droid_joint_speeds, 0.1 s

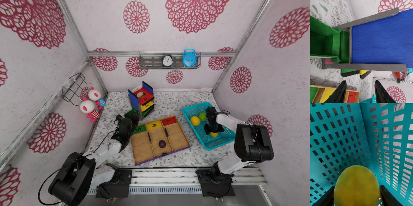R joints -4 98 55 -46 23 -6, 278 -392 38, 1 -40 -91, 3 -91 40, 70. L joints -22 73 23 31 -10 -81, 358 194 154, 93 -19 -31, 24 -30 92, 49. Camera -61 61 800, 64 0 -77, -1 -100 0

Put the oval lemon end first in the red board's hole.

[0.00, 0.00, 0.00, 0.00, 0.00, 0.00, 0.32, 0.00, 0.00, 0.00, 0.00, 0.00, 0.00, 0.46]
